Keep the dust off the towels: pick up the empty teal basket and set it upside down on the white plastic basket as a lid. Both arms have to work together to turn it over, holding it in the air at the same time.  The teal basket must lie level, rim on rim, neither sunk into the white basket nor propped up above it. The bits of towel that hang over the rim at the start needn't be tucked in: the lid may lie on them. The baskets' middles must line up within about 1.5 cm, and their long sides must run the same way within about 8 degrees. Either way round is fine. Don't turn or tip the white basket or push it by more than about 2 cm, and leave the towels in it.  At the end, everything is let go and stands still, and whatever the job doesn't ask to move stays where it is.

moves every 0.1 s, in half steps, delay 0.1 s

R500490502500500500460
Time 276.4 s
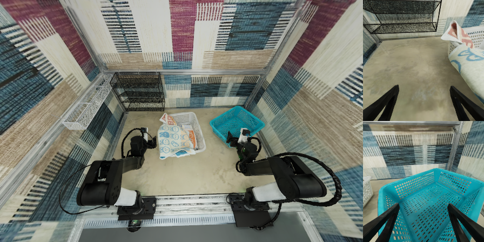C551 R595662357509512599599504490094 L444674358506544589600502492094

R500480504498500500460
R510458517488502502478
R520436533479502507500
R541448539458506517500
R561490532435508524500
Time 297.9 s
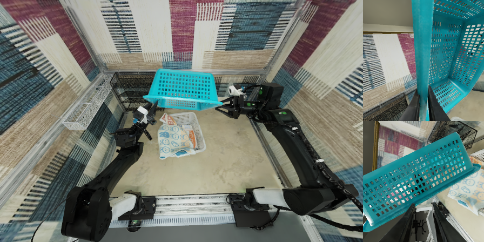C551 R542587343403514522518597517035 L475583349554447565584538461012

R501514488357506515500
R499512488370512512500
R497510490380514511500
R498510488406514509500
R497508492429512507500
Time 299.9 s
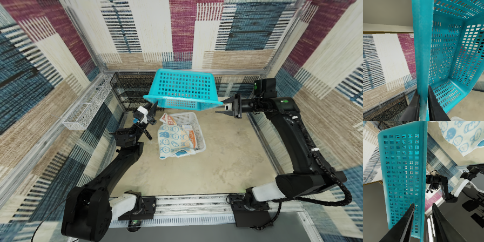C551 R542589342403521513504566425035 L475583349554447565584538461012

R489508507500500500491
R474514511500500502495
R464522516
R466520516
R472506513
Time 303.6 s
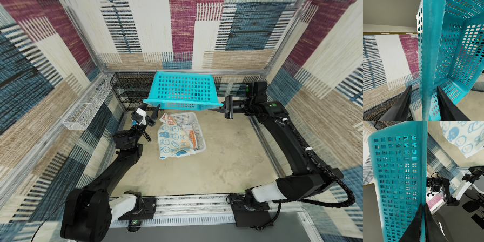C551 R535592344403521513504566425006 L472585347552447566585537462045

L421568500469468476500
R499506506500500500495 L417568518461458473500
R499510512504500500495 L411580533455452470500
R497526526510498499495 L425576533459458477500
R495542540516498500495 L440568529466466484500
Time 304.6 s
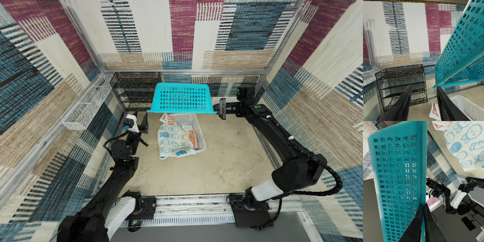C551 R532605355402518512507577436006 L454601348519463591598513484045

R502608567565490498495 L496512500
R503608557566490500494 L498508500
R504612549566490500494
R507616539564490500495 L498496498
R508616533563492500494 L498496498
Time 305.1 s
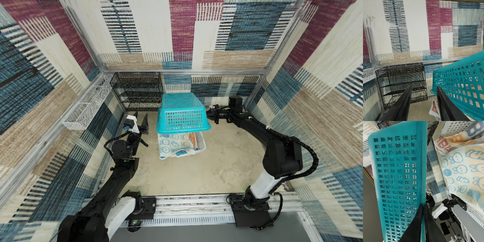C551 R532628366402515511510593464006 L453603348519465592598512485045

R509612523559492499495
R510608513553494498495 L500496498
R509592507542496499495 L500496498
R508578503532498500494
R506556501522498501494
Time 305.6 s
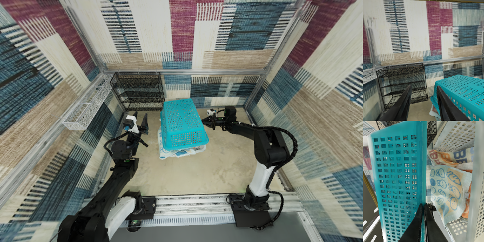C551 R534649370401512510511599492006 L453603348518464591598512485045

R506542501514500500495
R506528501506502499495
R506522501
R506524501
R506526501492504497495
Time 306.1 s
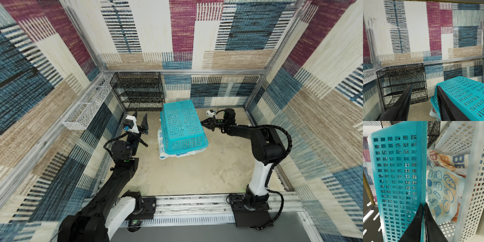C551 R533652370401509509510599504006 L453602348518464591598512485045

R506528501492504497495
R506528501490504497495
R506526501490504497494
R504522500492504497494
R504514502494504497494
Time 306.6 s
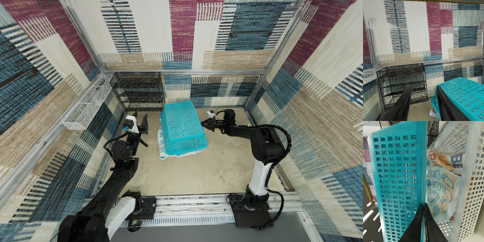C551 R534654369401510509510599503006 L453602348518464591598512485045

R502508502
R501504504
hold
hold
hold
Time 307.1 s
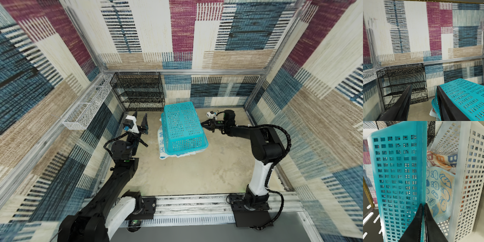C551 R534655370401511511511599500006 L453602348518464591598512485045

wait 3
R500504502
R500510504
R501522510502500498494
R502532516
R502536518506502497494
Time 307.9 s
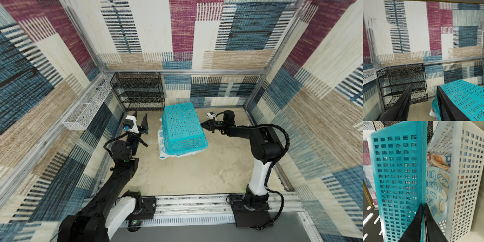C551 R535659370401512511512599499006 L453602348518464591598512485045

R502532518506502499494
R500518516510502499494
R498508514512500501494
R499506512508500501495
R499506510
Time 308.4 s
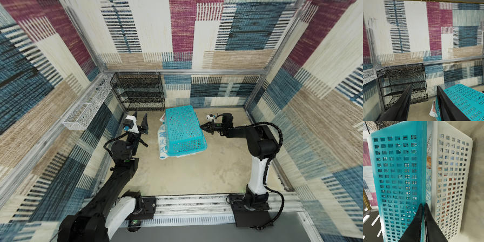C551 R535666371402513512513599500006 L453602348518464591598512485045

R499504508
R499502508
R499500508
R499500508
R499500508
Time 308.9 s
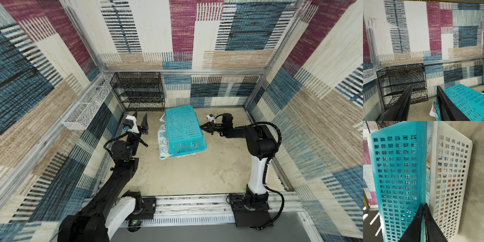C551 R535666372401512512513599502006 L453602348518464591598512485045

R499500508
R499500506
R499500506
R500498504
R500498504
hold
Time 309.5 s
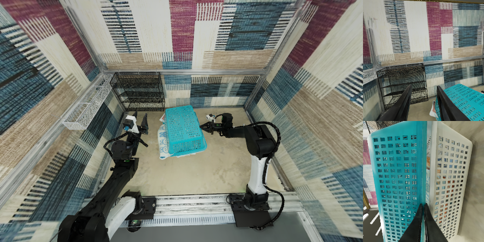C551 R535666372401512511513599502006 L453603348518464591598512485045

hold
R500496502501502494514
R498494502501502492508
R498494500504500482508
R497500494503500472500
R501498492506502467500
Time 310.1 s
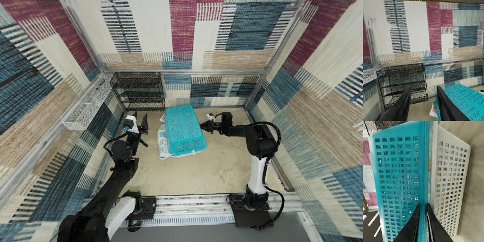C551 R535666374402516512516599502014 L453603348518464591598512485045

R502498486507502463500
R506498481504498466500
R512498481504496470500
R525498481503496476500
R532496482502496482500
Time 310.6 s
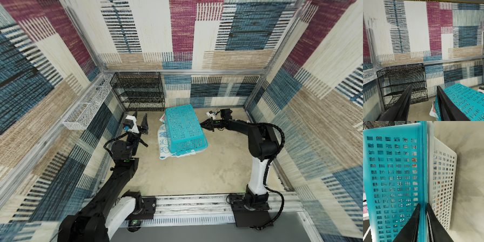C551 R536667376407533514534594504015 L453603348518464591598512485045

R548484486503496490500
R563472492503496494500
R567466492
R560462487
R539472477498492502500
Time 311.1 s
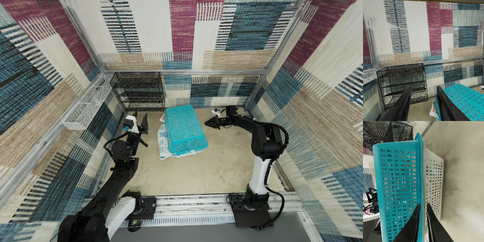C551 R547664379410539517541591507015 L453603348518464591598512485045

R522482468494490503500
R506494467491490505500
R498494469493492505500
R493496473493492507500
R493498475493492507500
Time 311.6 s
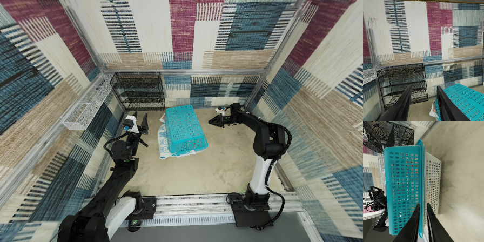C551 R552661379410541517543590508015 L453603348518464591598512485045

R493496477493494507500
R493496479495494507500
R494498483495494505500
R496498485496496503500
R497500490
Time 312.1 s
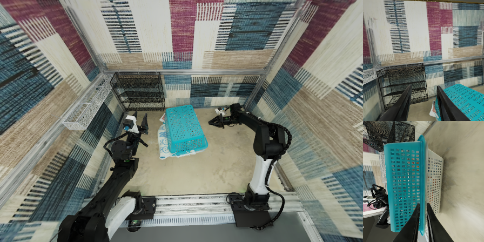C551 R552661376409539514540591507015 L453603348518464591598512485045

R499500496
hold
hold
hold
hold
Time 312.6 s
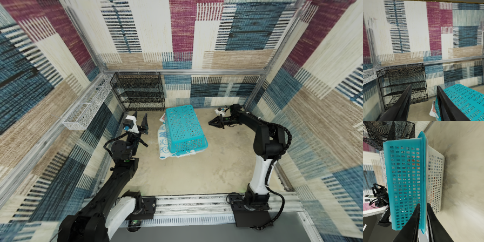C551 R551661376409539513540592506015 L453603348518464591598512485045

hold
hold
hold
hold
hold
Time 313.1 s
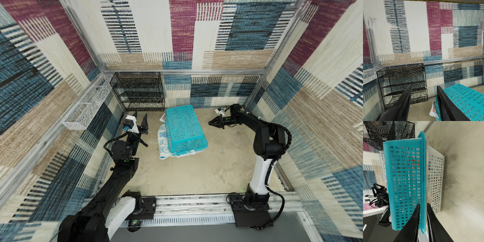C551 R551661376409539513540592506015 L453603348518464591598512485045

hold
hold
hold
hold
hold
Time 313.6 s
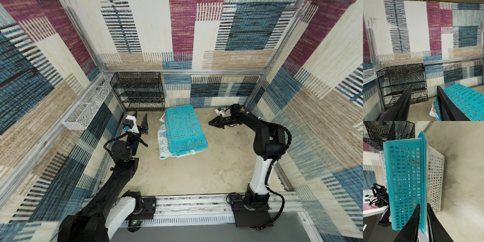C551 R551661376409539513540592506015 L453603348518464591598512485045

done
